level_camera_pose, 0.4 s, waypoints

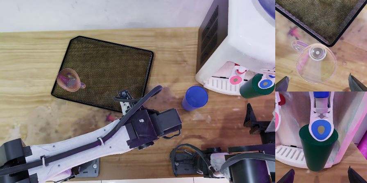R 420 710 156, 2 15 99, 99 -10 -1, 83. L -9 698 92, -8 97 24, 93 -2 37, 91. Camera 808, 0 96 28, 100 0 0
R605677289502515599599490499083 L498674273492597524593498537091

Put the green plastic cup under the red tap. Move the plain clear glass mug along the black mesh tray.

R604681299503517598600502497082 L494687274489597520593503536091
